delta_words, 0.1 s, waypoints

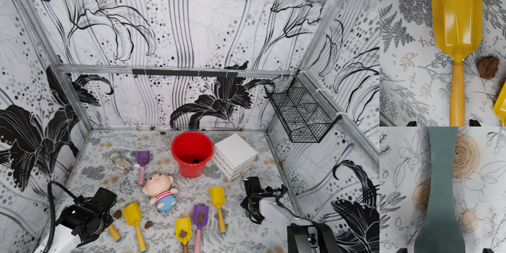R 319 868 304, 25 94 22, 66 -1 -75, 59. L -319 771 209, -25 94 23, 70 1 72, 41. Camera 893, 2 73 69, 100 -3 0

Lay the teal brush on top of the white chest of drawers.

R up 1 tipaway 1 close 43 L away 1 tipaway 0 open 1
